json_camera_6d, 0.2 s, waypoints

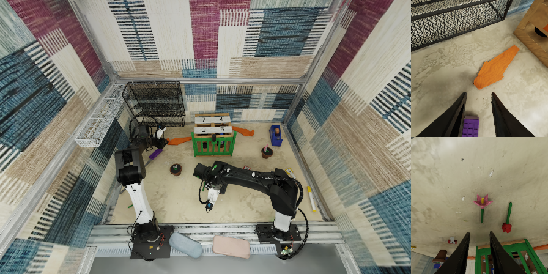R 60 270 828, 9 49 87, -93 -27 25, 33. L -281 27 1067, 38 -2 92, 87 36 -35, 41. Camera 897, -2 -64 -77
{"right": {"position": [0.060, 0.270, 0.828], "rotation": [-0.356, 0.827, -0.436, -0.931, -0.270, 0.248], "gripper": 0.033}, "left": {"position": [-0.281, 0.027, 1.067], "rotation": [0.319, -0.934, -0.158, 0.867, 0.355, -0.351], "gripper": 0.041}}

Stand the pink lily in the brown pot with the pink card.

{"right": {"position": [0.056, 0.272, 0.839], "rotation": [-0.337, 0.833, -0.438, -0.937, -0.254, 0.239], "gripper": 0.034}, "left": {"position": [-0.281, 0.027, 1.067], "rotation": [0.319, -0.934, -0.158, 0.867, 0.356, -0.350], "gripper": 0.042}}
